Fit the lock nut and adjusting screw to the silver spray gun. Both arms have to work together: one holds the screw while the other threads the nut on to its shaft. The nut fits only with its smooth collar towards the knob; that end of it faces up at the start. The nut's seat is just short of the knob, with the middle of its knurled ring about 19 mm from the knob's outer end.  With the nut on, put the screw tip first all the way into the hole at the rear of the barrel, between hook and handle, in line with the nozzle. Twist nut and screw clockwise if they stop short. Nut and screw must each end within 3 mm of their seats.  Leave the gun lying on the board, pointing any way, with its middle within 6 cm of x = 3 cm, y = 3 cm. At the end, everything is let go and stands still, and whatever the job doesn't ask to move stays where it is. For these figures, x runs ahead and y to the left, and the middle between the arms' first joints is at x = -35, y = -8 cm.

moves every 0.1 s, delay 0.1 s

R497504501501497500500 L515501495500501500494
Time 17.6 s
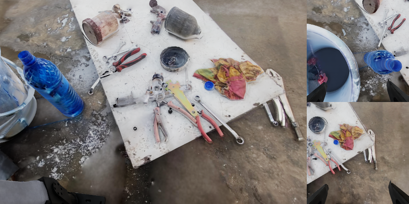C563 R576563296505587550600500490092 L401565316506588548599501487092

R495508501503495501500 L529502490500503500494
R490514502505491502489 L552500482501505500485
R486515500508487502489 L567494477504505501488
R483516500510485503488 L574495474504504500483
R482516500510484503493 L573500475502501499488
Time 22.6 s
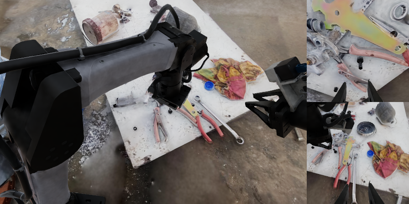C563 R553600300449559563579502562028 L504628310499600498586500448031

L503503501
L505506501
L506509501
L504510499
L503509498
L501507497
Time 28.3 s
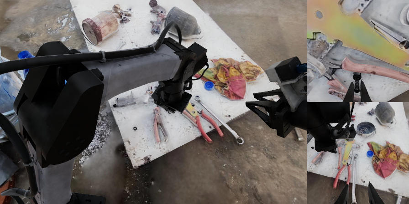C563 R554600300449558563579501562028 L506637310499600498586500448008

L500500500500500500495
R489503498503498503500 L503483503500500500505
R478505497506496506500 L506467506
R459509492508494511500 L507450509497500493500
R444511490509492516500 L509440512495500485500
R437515487508492520500 L503446508488500478500
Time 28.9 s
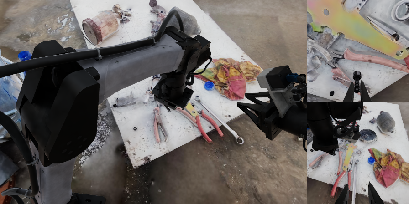C563 R544602300443544569574491567028 L507628309499600491586496449009

R437519486504492522500 L499450510485499473500
R440524490499494521500 L497456506483499469500
R444528497496496519500 L499457503483500466500
R457531508491501513500 L501460500485501468500
R469535516486505508500 L502462499488502470500
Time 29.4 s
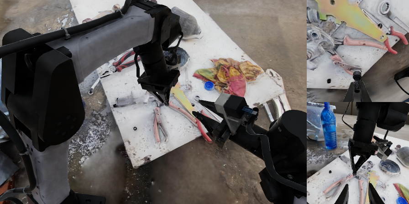C563 R517606297423515562561492578028 L502619310527590465584460462009

R481525520489507504500 L503468500493502474500
R487517520493507502500 L503473501496502478500
R493507518496506501500 L502478501498502484500
R495499516499505501500 L501482500499501488500
R496496513500504501500 L501485502501501492500
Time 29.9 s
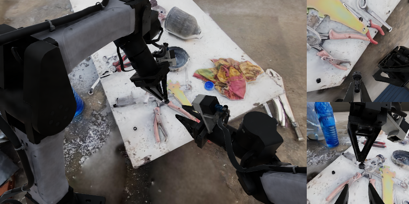C563 R512615301425520563564501577028 L502614309544578456573440467009

R496495511501503501500 L499487502501500494500
R497495510501503501500 L498488503501500495500
R497495510501503501500 L498488503502500496500
R497496509 L498489503502500496500
R497496509 L498489504502500496500
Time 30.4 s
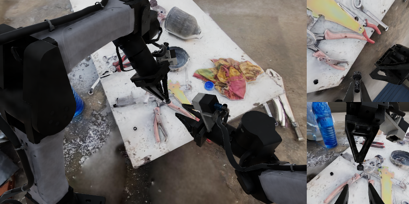C563 R512614301425519564565501576028 L503614309545577455572439467009

R497496508 L498489503502500496500
R496496508 L498489504502500496500
R496496508 L498489504502500496500
R497496508 L498489504502500496500
R497496508 L498489504502500496500
R497496508 L498489504502500496500
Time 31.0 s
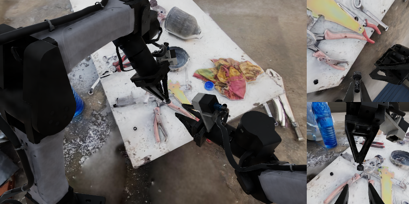C563 R511614301426519564565501576028 L502613309545577455572439467009

R497496508 L499490504502500496500
R497496508 L500491503503500497500
R497496508 L501491503503500498500
R498496507 L501492502503500498500
R499498505 L501492502503500498500
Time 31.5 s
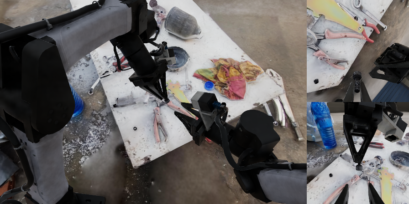C563 R511614303426519565566501575028 L502613309547576455571437468009

R499499503 L501492502503500498500
L501492502503500498500
R499499501 L501492502503500499500
L500492502
L500492502
L501492502
L501492502
L501492502
R496501503 L500492502
R494503505 L500492502
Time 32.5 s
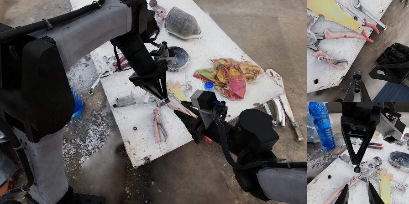C563 R510613303427519565567501575028 L502613309547576455571437467009

R490507508498501501500 L501493502
R487509510498502501500 L501495502
R488509511498503501500 L500495502
R491508511498503500500 L500495502
R494505509498503500500 L500495502
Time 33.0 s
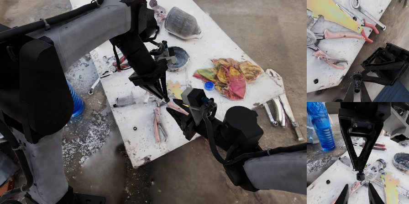C563 R505616307427519565567503574028 L502612309547576455570437467009

R496502507 L500495502
R498502505 L501495502
R499503503 L500496502
R500503501 L500497501
hold
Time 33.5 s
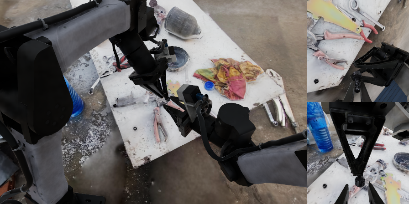C563 R504617309428519566568503573028 L502611309548576456570437466009

hold
hold
hold
hold
hold
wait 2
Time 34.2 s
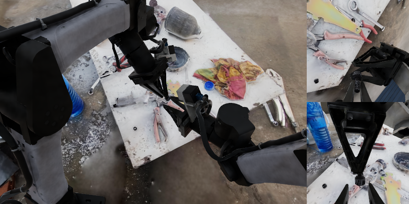C563 R504617309428519566568503573028 L502611310548576457570437466009

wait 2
R501496501
R501492502501499500500
R501491502
R501488502503499501500
R500491501
R500493500
R500493500
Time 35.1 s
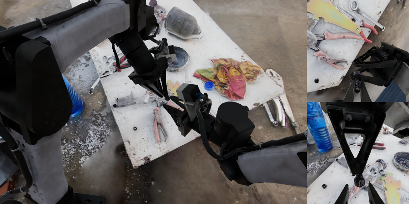C563 R504617309428520566568504573028 L502611310548577457570437466009

R501493501
R501493501
R500493500
R500494500
R500494500
R501495500
R500495499
R501495500
R501495500
R501495500
R501495500
R501495500
R501495500
R501495500
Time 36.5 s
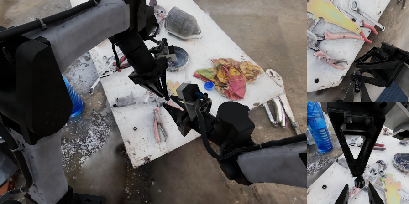C563 R503616309428519566568504573028 L502611310548577457570437466009

R501496500
R501498500
hold
hold
R501500501500500499472
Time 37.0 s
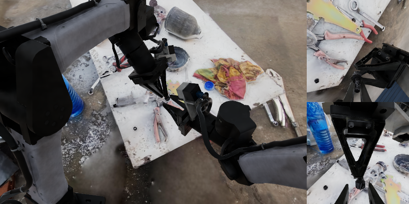C563 R503615309427518566567503574028 L502611310548577457570437466009

R501500501500500499472
R500499500501500500487
R500500500501500500487
R500500500500500500487
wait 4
L500500500500500499514
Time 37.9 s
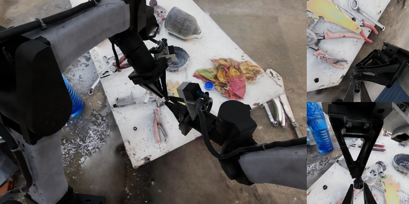C563 R504615309427519566568503574014 L502611309547577456570437466009

L500500500500500499513
L500500500499500500508
hold
hold
hold
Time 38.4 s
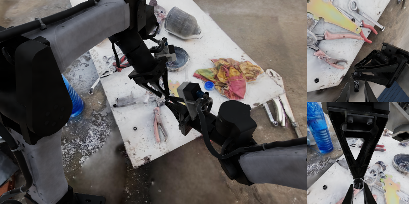C563 R504615309427519566568503574014 L502610310548577457570437466021

L493492505
L487482510
L479487509511493504500
L473500505522488509500
L469509487524482515500
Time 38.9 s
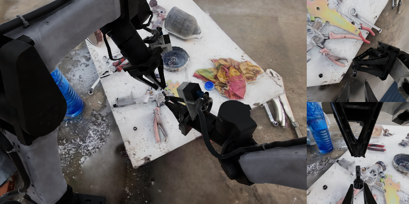C563 R504615309427519566568503574014 L498605313550581469572442462021

L468510479525478518500
R505500494495497498490 L469519475523476520500
R510500487489494496490 L470529474522474522500
R517495478484489495490 L468535478523472522500
R520489472481484495490 L466535481525471521500
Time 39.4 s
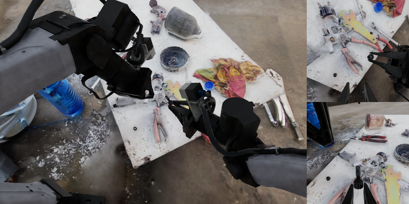C563 R508619305427535559566513574014 L490607305539590518587470462021

R520486468480480495490 L464535485527470519500
R518483467482477497490 L463535488530470518500
R517483467483476497490 L463540492533471515500
R518485469485476497490 L463543495536472512500
R516487477490477498490 L464543499534476509505
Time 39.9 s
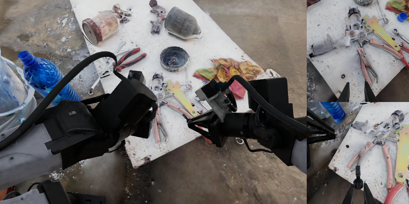C563 R520617289424561520554545571014 L486619297520577560597492479021

R515493483493479499490 L465540500532479507505
R511497489497483499490 L467532502525483508500
R508499493499486500490 L468529499519487510500
R504501496500490500490 L473518500513490509500
R503503498500494500490 L477513499509493508500
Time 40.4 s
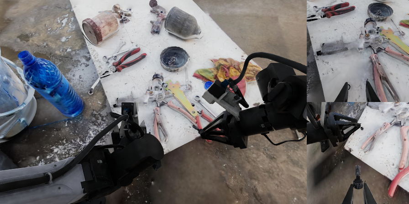C563 R525614283423564498542553574014 L481630298509555583600495493025

R502504499500496500490 L481510498505495507500
R501504499 L483510497503496507500
R501504499 L484511496502497507500
R501504499 L485511496501498507500
R500504499 L485511496501498507500
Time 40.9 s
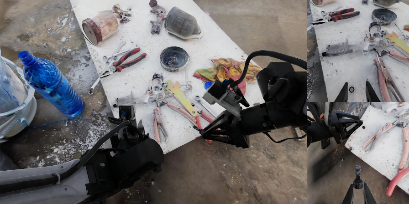C563 R526614283423564497540552576014 L480629298506551586600495496025

R500504499 L486512496501498507500
R500504499 L486512496501498507500
R500504499 L486512496501498507500
R500504499 L486511496501499507500
R500504499 L486511496501499507500
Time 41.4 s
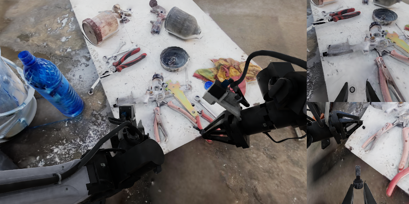C563 R526614283423564497540552576014 L480629299506551586600496496025

R500503499 L486511496501499507500
L487510496501499507500
L487510496500499507500
L487510496500499507500
L487510496501499507500
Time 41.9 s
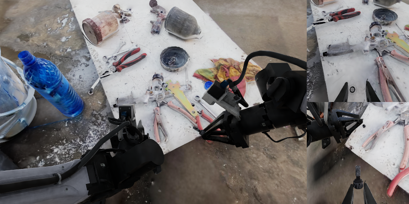C563 R526615282423564495539553575014 L479630298505551586600496496025

L487510496501499506500
L487510496501499506500
L487510496501499506500
L487510496501499507500
L487510496501499507500
L487510496501499506500
L488513496501499506500
L489517497501499507500
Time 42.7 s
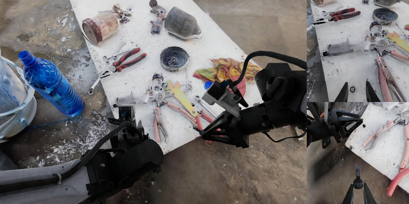C563 R526615282423564495539553575014 L480629299506551586600495496025

L489521497500499508500
L488524496500499508500
L488522495500499508500
L486520495500499508500
L486516495500498507500
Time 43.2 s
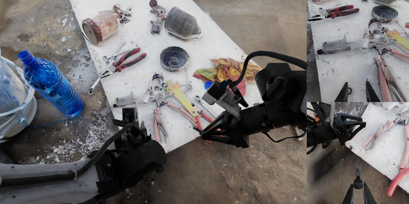C563 R526615282423564495539553575014 L481634299506551586600496496025

L486513495500498507500
L486512495500498507500
L486510496501499507500
L486510496501499507500
L486510496501499507500
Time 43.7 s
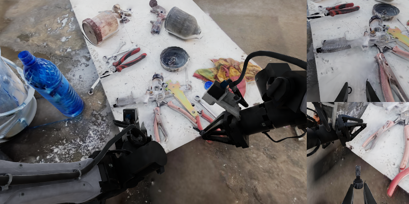C563 R526615282423564495539553575014 L481634299506551586600495496025

L486510496501499507500
L486510496501499507500
L485511496501499507500
L485511495501499507500
L484511495500499508500
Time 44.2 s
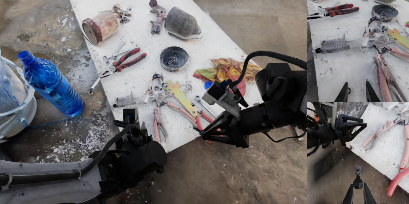C563 R526615282423564495539553575014 L481634299506551586600494496025

L484511495500499508500
L485511495500499508500
L485511495500499508500
L485511495500499508500
L485511496500499508500
L486510496501499508500
L484512495500499508500
L482514494500499508500
L480516494501499508500
L479517493501499507500
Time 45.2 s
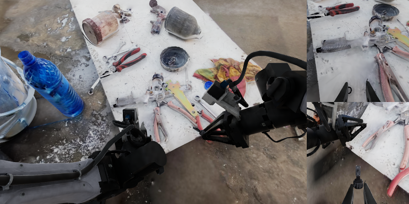C563 R526615282423564495539553575014 L481635299506551586600494496025

L480515494500499508500
L482512495500499508500
L484510495500499508500
L484510495500499508500
L484510496500499508500
